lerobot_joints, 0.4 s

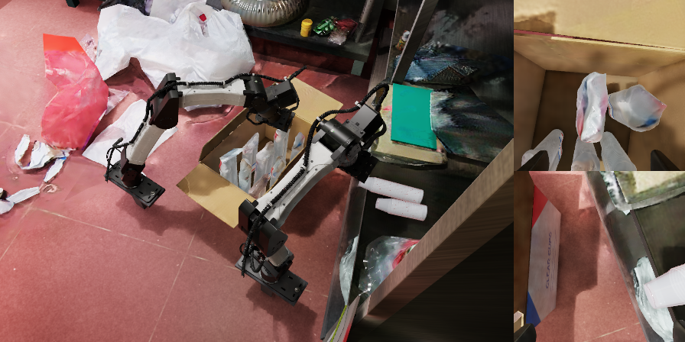R joints -13 76 99 -85 -7 -10, 272 -322 461, 48 0 -88, -2 -100 -1, 94. L joints -44 124 114 -55 -18 -45, 409 -39 289, 49 -5 -87, 7 -99 9, 69. Camera -335 -450 1314, 44 30 -84, 57 -82 1
{"right_j1.pos": -13.1, "right_j2.pos": 76.5, "right_j3.pos": 99.2, "right_j4.pos": -84.8, "right_j5.pos": -6.6, "right_j6.pos": -10.2, "right_grip.pos": 100, "left_j1.pos": -43.6, "left_j2.pos": 124.2, "left_j3.pos": 113.7, "left_j4.pos": -55.3, "left_j5.pos": -17.7, "left_j6.pos": -44.9, "left_grip.pos": 74}

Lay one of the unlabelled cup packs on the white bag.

{"right_j1.pos": -13.1, "right_j2.pos": 76.5, "right_j3.pos": 99.2, "right_j4.pos": -84.8, "right_j5.pos": -6.6, "right_j6.pos": -10.2, "right_grip.pos": 100, "left_j1.pos": -42.5, "left_j2.pos": 125.3, "left_j3.pos": 111.3, "left_j4.pos": -51.2, "left_j5.pos": -15.2, "left_j6.pos": -42.8, "left_grip.pos": 72}
